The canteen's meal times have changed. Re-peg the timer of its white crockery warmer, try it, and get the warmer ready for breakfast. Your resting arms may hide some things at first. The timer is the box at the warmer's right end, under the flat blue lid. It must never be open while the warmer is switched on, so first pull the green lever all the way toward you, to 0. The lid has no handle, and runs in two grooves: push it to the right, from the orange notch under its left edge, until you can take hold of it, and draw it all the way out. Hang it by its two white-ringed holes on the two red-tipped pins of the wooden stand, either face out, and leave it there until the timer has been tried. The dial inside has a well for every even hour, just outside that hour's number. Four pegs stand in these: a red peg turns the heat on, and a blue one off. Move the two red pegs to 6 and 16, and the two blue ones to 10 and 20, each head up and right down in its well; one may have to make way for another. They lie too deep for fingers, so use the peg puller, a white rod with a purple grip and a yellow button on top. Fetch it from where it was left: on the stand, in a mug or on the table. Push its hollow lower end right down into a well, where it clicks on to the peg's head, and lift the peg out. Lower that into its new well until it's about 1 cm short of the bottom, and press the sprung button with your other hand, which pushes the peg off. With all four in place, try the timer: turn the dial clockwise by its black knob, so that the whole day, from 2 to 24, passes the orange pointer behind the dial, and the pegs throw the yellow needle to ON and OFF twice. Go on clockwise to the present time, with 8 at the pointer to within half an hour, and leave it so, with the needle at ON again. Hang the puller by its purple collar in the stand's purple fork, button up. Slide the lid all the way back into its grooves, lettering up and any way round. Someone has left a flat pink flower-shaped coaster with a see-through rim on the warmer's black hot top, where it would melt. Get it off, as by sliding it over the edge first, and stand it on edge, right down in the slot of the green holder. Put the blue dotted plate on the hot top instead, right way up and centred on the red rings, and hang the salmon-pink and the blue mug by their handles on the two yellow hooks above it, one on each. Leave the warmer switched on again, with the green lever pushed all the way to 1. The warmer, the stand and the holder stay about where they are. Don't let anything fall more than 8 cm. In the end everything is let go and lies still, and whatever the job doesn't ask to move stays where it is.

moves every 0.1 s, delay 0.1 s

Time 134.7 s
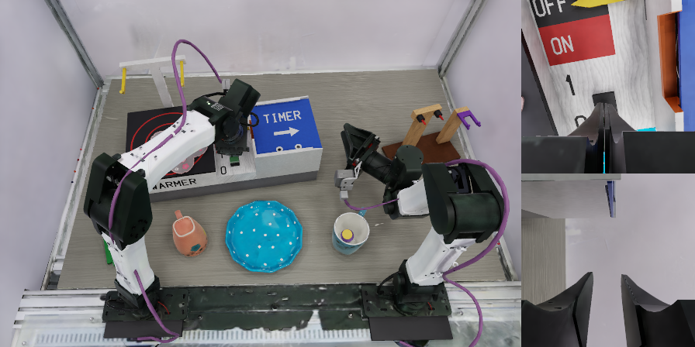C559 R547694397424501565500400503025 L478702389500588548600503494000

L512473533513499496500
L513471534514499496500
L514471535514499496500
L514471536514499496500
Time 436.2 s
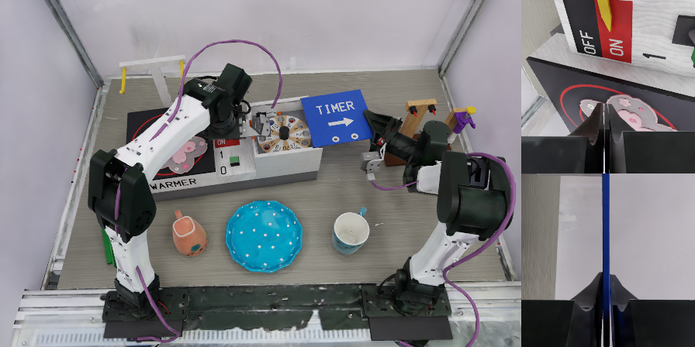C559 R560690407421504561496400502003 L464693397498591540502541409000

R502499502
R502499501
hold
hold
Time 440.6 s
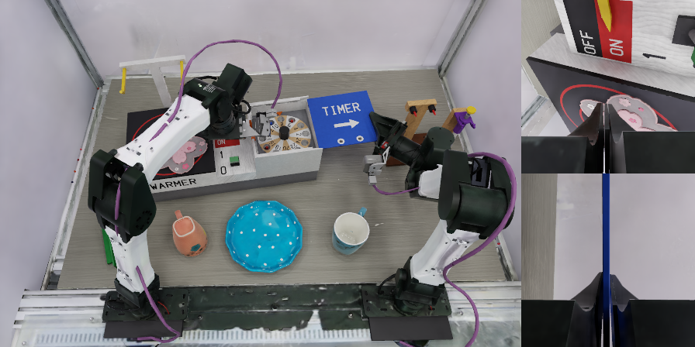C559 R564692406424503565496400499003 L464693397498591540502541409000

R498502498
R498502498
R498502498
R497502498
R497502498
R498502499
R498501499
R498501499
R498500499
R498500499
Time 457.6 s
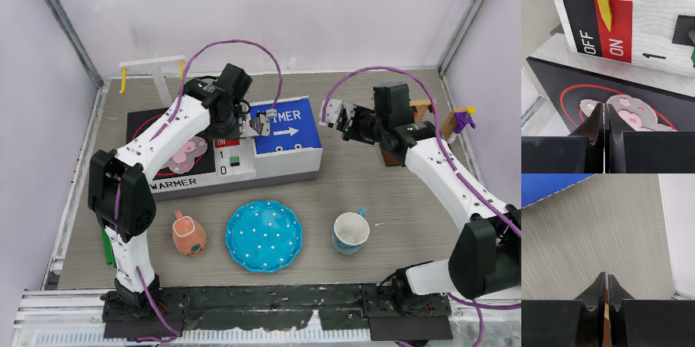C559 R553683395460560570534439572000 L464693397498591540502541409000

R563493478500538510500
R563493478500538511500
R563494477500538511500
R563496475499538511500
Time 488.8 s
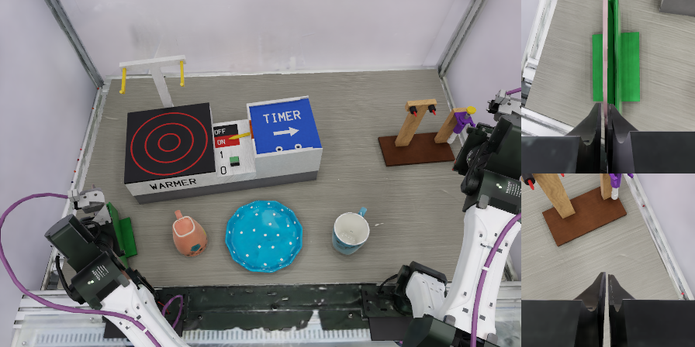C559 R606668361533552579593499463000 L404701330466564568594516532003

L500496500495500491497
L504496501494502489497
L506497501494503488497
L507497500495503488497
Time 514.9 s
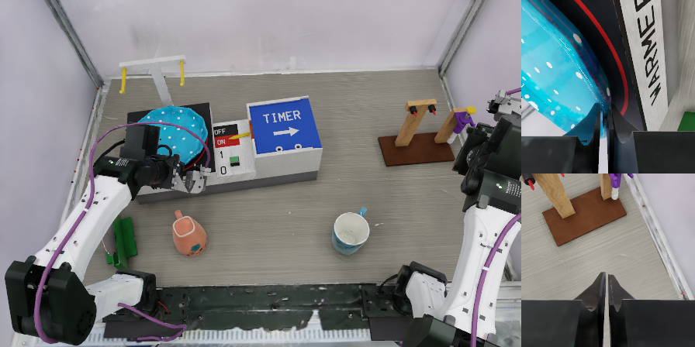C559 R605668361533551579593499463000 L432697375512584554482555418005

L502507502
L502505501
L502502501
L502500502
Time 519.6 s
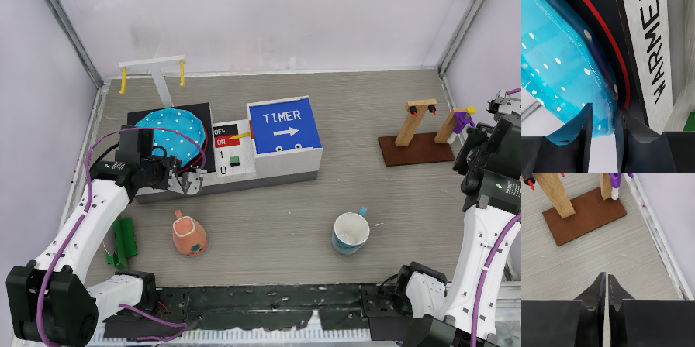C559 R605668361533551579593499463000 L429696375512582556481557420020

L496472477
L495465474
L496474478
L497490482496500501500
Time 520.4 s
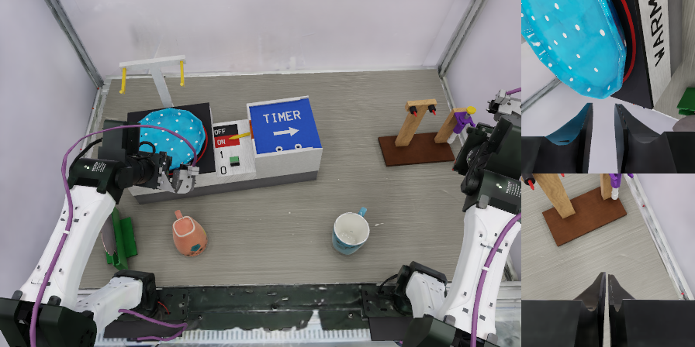C559 R605668361533551579593499463000 L428684369512581557482558421020

L500506495
L500505496
L500504497
L501503498
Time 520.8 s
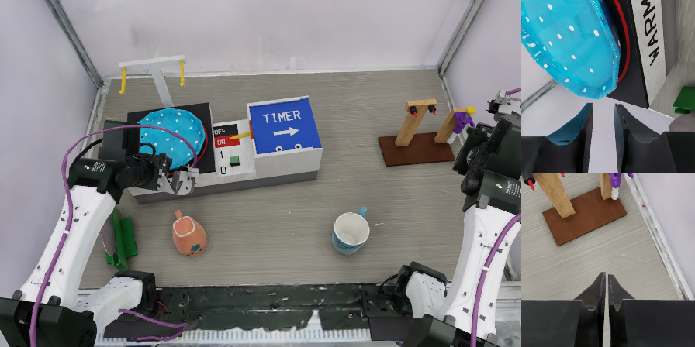C559 R605668361533551579593499463000 L428685368512582556482557420020

L501503498
L501502499
hold
hold
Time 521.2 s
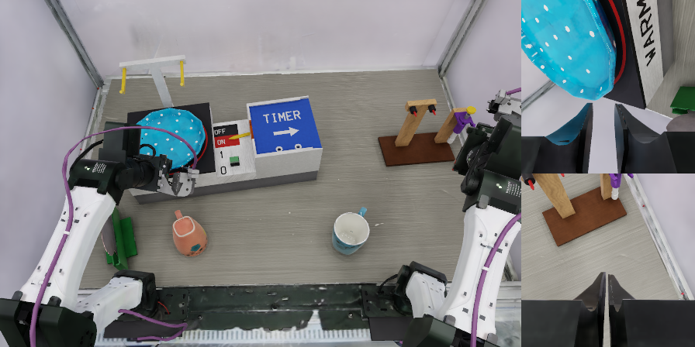C559 R605668361533551579593499463000 L428686368512583555482556419020

hold
hold
L502501497499492498540
L504503495498484495540
L504504492498477493540
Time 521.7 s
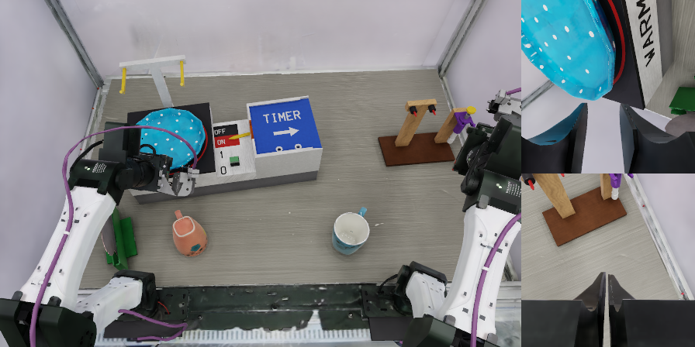C559 R605668361533551579593499463000 L429686367512583555485556419057

L502505491497471492530
L499506490497468492525
L498506490497466493513
L498506491497465493500
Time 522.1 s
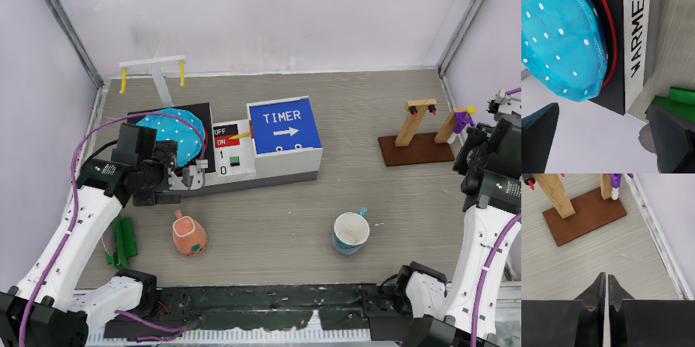C559 R605668361533551579593499463000 L432688364507584554508554416087

L498504491498465493500
L497502492498465493500
L498498492500465492500
L499496493500465492500
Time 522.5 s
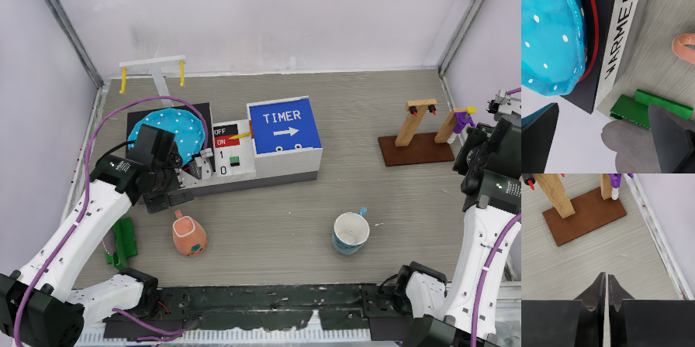C559 R605668361533551579593499463000 L433692361498587550535547419087

L500496493501465493500
L501497493500465493500
L501498493500465493500
L501497493500466493500
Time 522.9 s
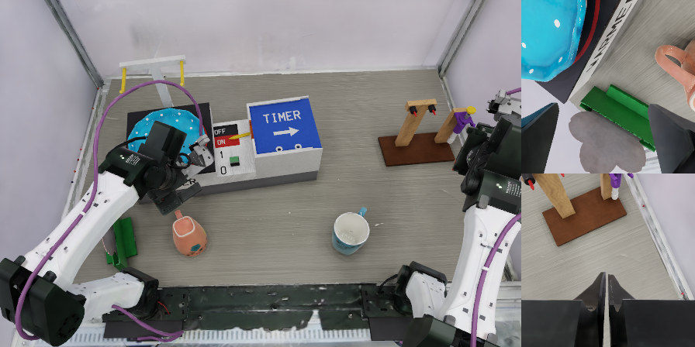C559 R605668361533551579593499463000 L435693358492589545560541431087

L501497492500466494500
L501497492500466494500
L502498492500467494500
L501499492500467494500
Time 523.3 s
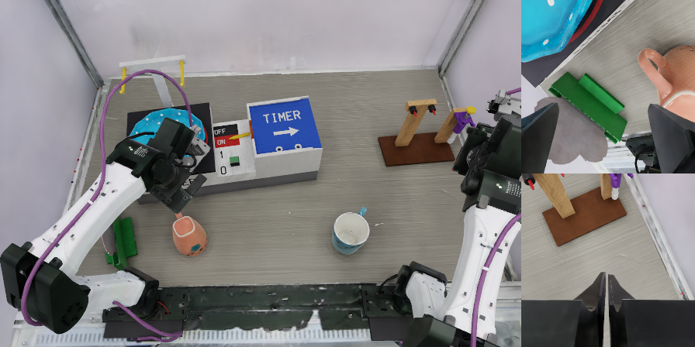C559 R605668361533551579593499463000 L437694355486591539580533451087

L502499492500467494500
L503498492500467495500
L503498492500467495500
L504499492500468495500
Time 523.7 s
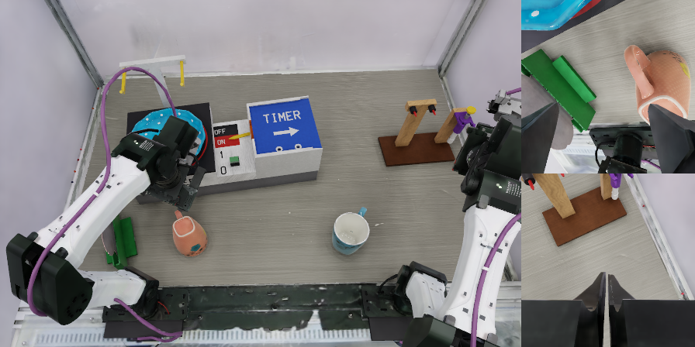C559 R605668361533551579593499463000 L439696352483593532593526475087

L504499492500468494500
L504500492499468494500
L505500492499468493500
L506500491498468493500
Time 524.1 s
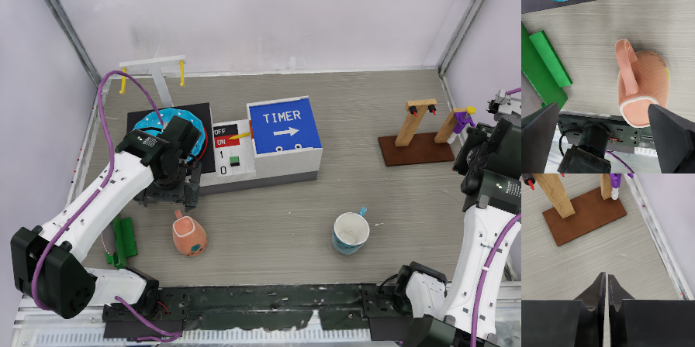C559 R605668361533551579593499463000 L441697349481595525598519501087

L506500491498468493500
L506500491498468493500
L506501491498468493500
L505501491497468493500
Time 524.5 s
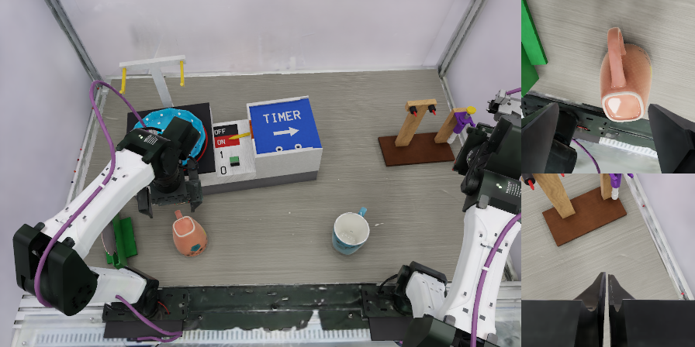C559 R605668361533551579593499463000 L443698346483597518595512528087

L505502490497468493500
L504503489496468493500
L504504488496469493500
L501504489496477496500
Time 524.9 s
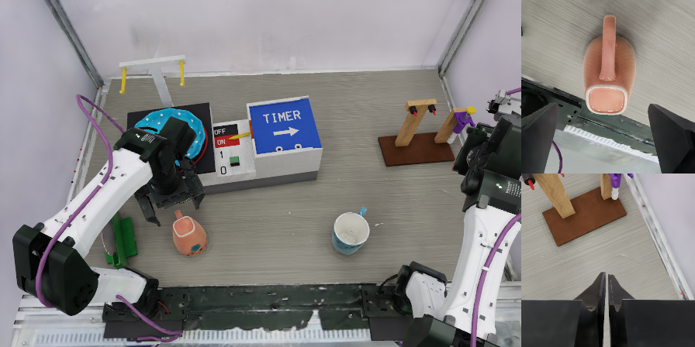C559 R605668361533551579593499463000 L446699345487598512585504553087

L501503489496478496500
L501502489497479496500
L500502489497480496500
L500502489497479496500
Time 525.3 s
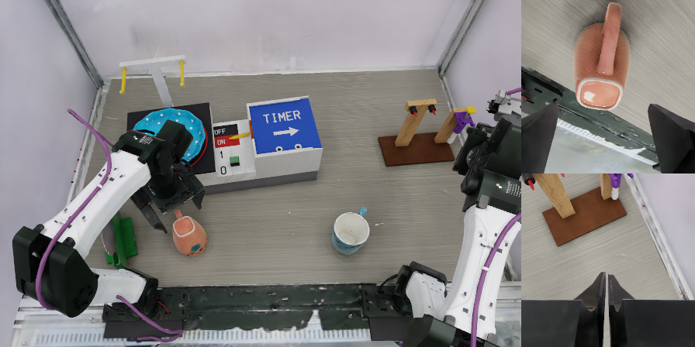C559 R605668361533551579593499463000 L447700342491599508573501568087

L501502490496478496500
L501503490496479497500
L499502492496484498500
L498501493497490500500
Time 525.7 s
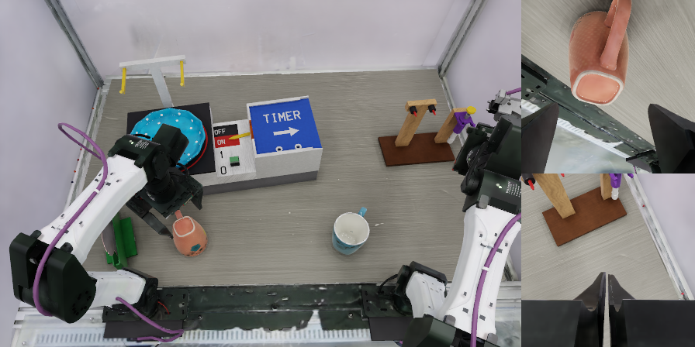C559 R605668361533551579593499463000 L449701341495600505561499580087

L496499495498494501500
L495500495498496502500
L495500495498497502500
L495500495498498503500
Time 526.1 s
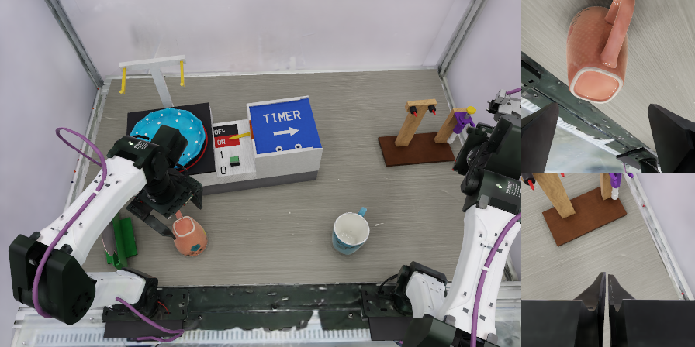C559 R605668361533551579593499463000 L449701341496600505557498582087

L495500495498498502500
L495500496
L496500498
L497500499
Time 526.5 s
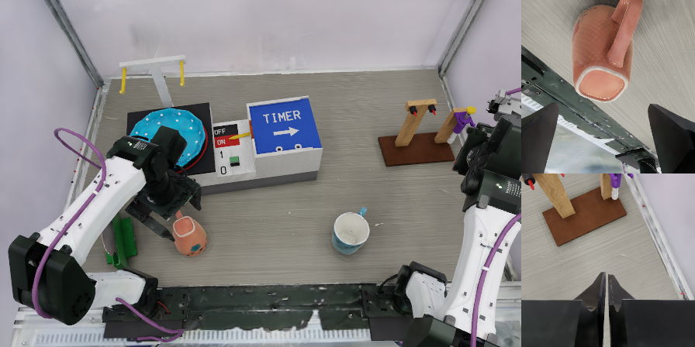C559 R605668361533551579593499463000 L448701340496600503556500583087

hold
hold
hold
hold
L500511501500503503500
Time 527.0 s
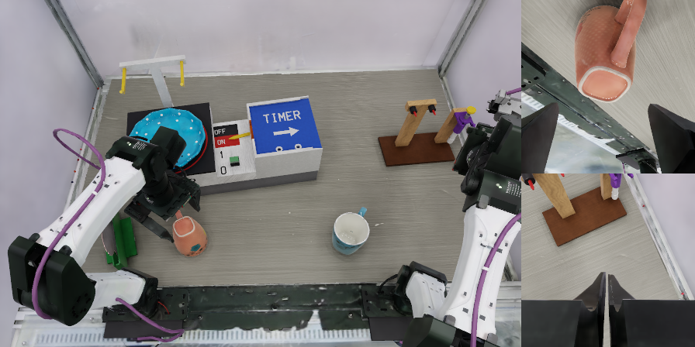C559 R605668361533551579593499463000 L448701339495600503556501583087

L500521501499505504500
L500531501499504503500
L501533506501504502500
L503526509502503500500
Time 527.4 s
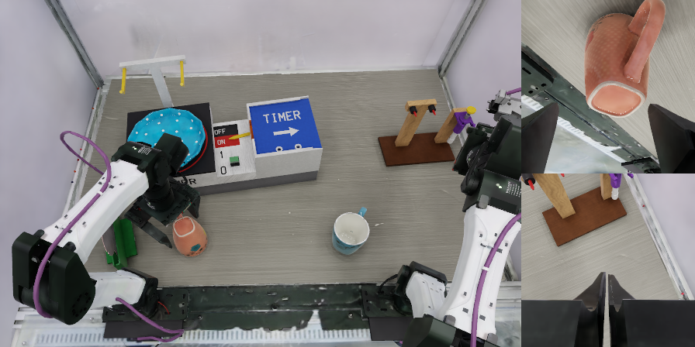C559 R605668361533551579593499463000 L446708337491600498556507582087

L504522512504503499500
L504519511504503499500
L503519509503503499500
L503516509503503499500
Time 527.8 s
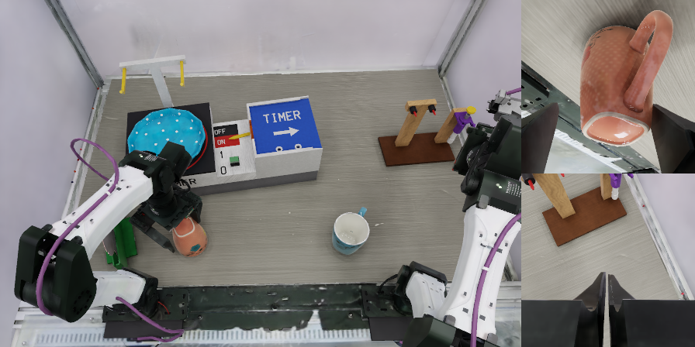C559 R605668361533551579593499463000 L446714337491600499556506582087

L503512509502503499500
L503510508502503499500
L503510507502503499500
L502512506502503499500
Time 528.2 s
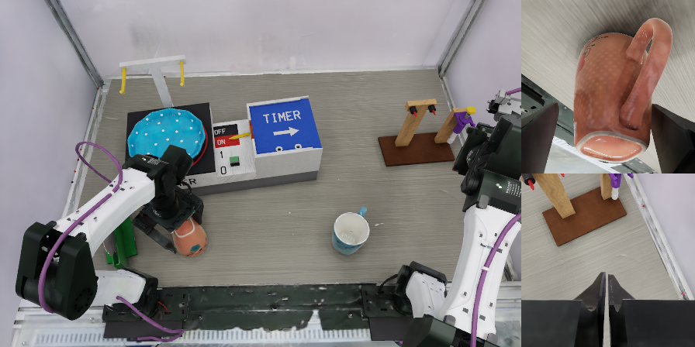C559 R605668361533551579593499463000 L446717338491600500557505582087

L502512506
L502510506
L502507506
L502504506
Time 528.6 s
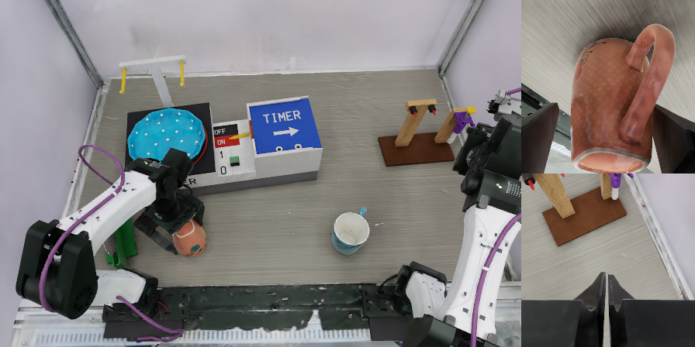C559 R605668361533551579593499463000 L446719338491600501558505582087

L502503506
L501503505
L501502504
L501501503
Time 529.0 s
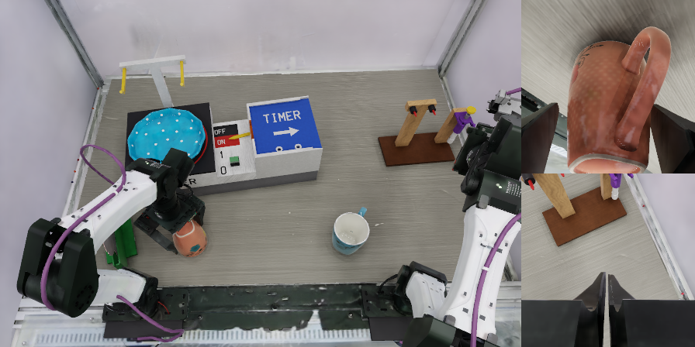C559 R605668361533551579593499463000 L446720339492600501559504581087

hold
hold
hold
hold
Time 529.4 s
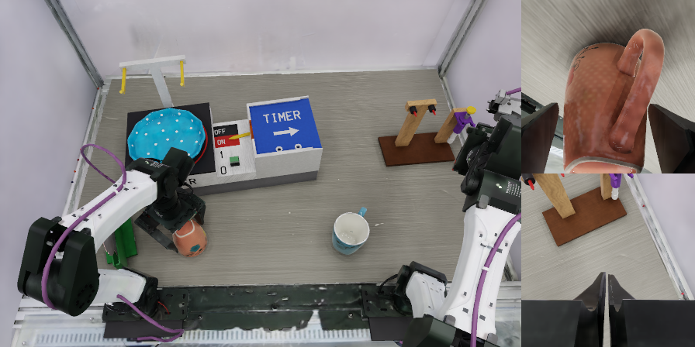C559 R605668361533551579593499463000 L447720340492600502559503580087

hold
L500500499499499500460
L500500499499499500460
L500500499499499500460
L500500499500499500460
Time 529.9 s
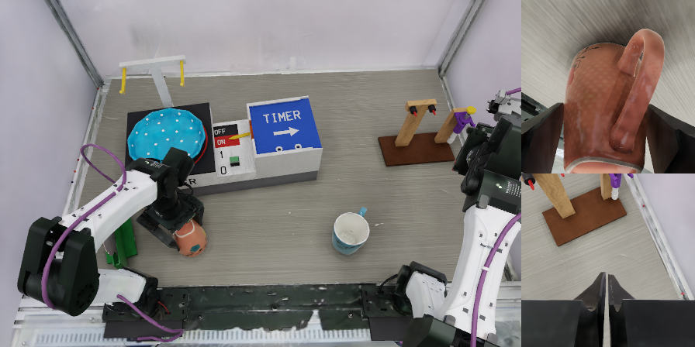C559 R605668361533551579593499463000 L447720340492600502559503580075

L500500500500499500460
L500500499499499500460
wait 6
L501495501
L501489501
L501481501
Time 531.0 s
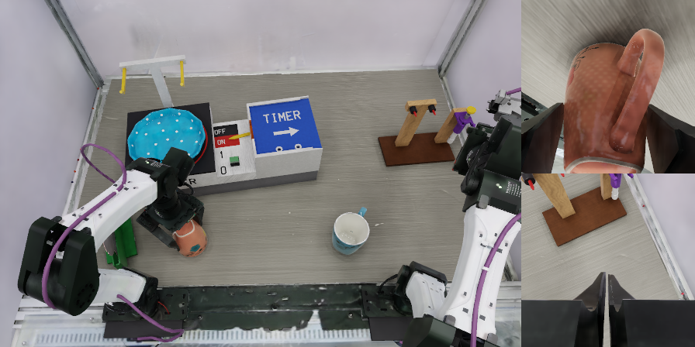C559 R605668361533551579593499463000 L447720340492600501559504581075

L500472500
L501463501
L501458502
L500466500
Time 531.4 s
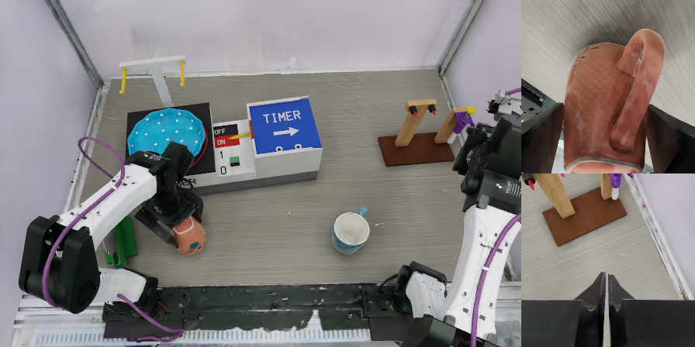C559 R605668361533551579593499463000 L447714340491600500559505581075

L500476497
L499485495
L499488496
L500489499503501499490
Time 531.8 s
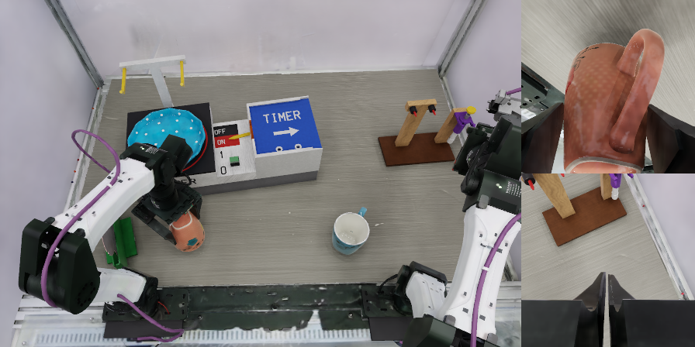C559 R605668361533551579593499463000 L446711340490600498559507581075

L501489501504501499490
L501490502504501499490
L501492502503501499490
L501497501
